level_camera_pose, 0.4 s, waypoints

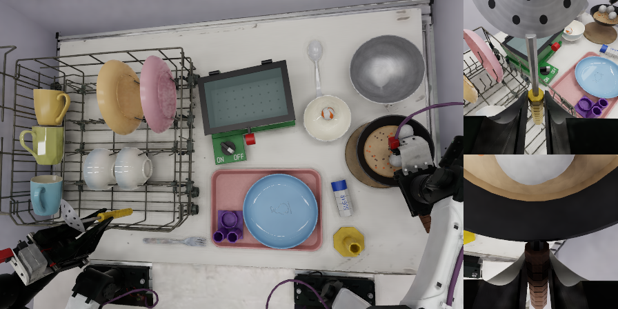R 274 776 -53, 0 100 0, 94 0 33, 19. L -363 545 -75, 70 13 71, 71 1 -70, 16. Camera 876, -19 98 8, 98 19 0
R569694237500600500594500533019 L409636231570513571571501430016

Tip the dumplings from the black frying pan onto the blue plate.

R569695238497599510594499535000 L409636231570513571571501430000
